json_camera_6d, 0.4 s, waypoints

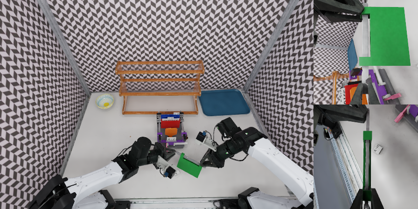R 200 253 708, -62 60 50, 45 -26 86, 14. L 74 221 749, 87 -1 49, -22 89 40, 10. Camera 875, -2 -63 -77
{"right": {"position": [0.200, 0.253, 0.708], "rotation": [-0.641, -0.760, 0.107, 0.447, -0.257, 0.857], "gripper": 0.014}, "left": {"position": [0.074, 0.221, 0.749], "rotation": [0.445, 0.452, -0.773, -0.215, 0.892, 0.397], "gripper": 0.010}}

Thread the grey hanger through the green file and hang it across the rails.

{"right": {"position": [0.200, 0.252, 0.708], "rotation": [-0.641, -0.760, 0.103, 0.446, -0.260, 0.857], "gripper": 0.000}, "left": {"position": [0.078, 0.219, 0.746], "rotation": [0.446, 0.456, -0.770, -0.213, 0.890, 0.404], "gripper": 0.000}}
